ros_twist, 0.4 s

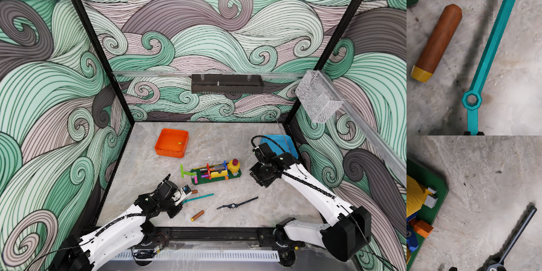R 225 -197 148, 23 10 -97, -73 -64 -24, 31. L 135 165 40, 28 -40 -87, -81 -59 1, 7. Camera -135 54 887, 65 0 -76, 1 -100 1

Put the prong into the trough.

right_twist: {linear: {x: -0.050, y: -0.009, z: -0.017}, angular: {x: 0.19, y: 0.35, z: -0.35}}
right_gripper: {position: 0.031}
left_twist: {linear: {x: 0.001, y: 0.000, z: 0.001}, angular: {x: 0.00, y: 0.00, z: 0.00}}
left_gripper: {position: 0.000}
